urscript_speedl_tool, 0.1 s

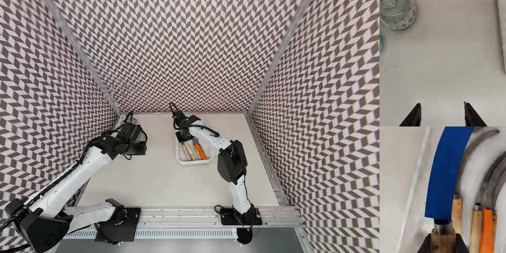R -42 661 434, -14 95 29, 91 1 42, 22. L -270 595 329, 0 89 45, 100 1 -1, 46. Camera 798, -1 78 63, 100 1 0

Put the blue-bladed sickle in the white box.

speedl(in_tool([0.000, 0.008, 0.005, -0.02, 0.03, -0.01]), a=5) # right
rq_move(255) # right
speedl(in_tool([0.000, 0.000, 0.000, 0.00, 0.00, 0.00]), a=5) # left
rq_move(130) # left
